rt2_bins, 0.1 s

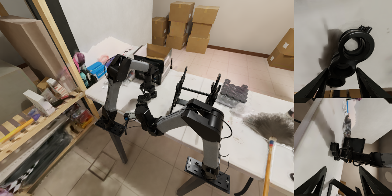R 154 155 125, 74 62 -28, 20 19 96, 78. L 355 207 48, -2 0 -100, -15 -99 0, 66. Camera -276 -107 706, 63 32 -71, 45 -89 0

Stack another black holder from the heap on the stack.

0 128 128 128 128 128 128 39 128 128 128 128 128 128 32
